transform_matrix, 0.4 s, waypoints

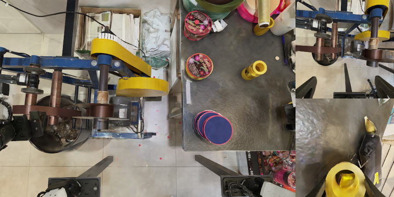R 305 -524 37, 22 -35 -91, 20 -90 39, 50. L 272 395 253, 43 -2 -90, 3 -100 3, 94. Camera 233 53 843, 14 0 -99, -1 -100 0
right matrix: 0.956 0.198 0.219 0.305 0.266 -0.899 -0.349 -0.524 0.127 0.391 -0.911 0.037; gripper: 0.050
left matrix: 0.902 0.027 0.430 0.272 0.037 -0.999 -0.015 0.395 0.430 0.029 -0.903 0.253; gripper: 0.094

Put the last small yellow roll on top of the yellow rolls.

right matrix: 0.960 0.197 0.199 0.301 0.256 -0.904 -0.342 -0.518 0.112 0.380 -0.918 0.051; gripper: 0.045
left matrix: 0.902 0.026 0.431 0.272 0.036 -0.999 -0.015 0.395 0.430 0.030 -0.902 0.253
